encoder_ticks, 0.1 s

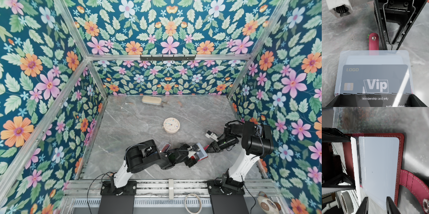R joints -17 109 51 -65 -44 -51, 201 -248 40, -20 78 -60, 24 -56 -80, 24. L joints -68 120 49 43 -2 -1, 189 -156 35, 35 -81 -47, -92 -40 0, 84. Camera -110 62 911, 62 0 -78, 0 -100 0
1857,3292,2626,1303,1551,1466,24,1273,3409,2601,2541,2027,2037,84

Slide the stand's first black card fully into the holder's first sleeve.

1856,3285,2626,1302,1543,1466,24,1273,3426,2599,2535,2020,2037,64
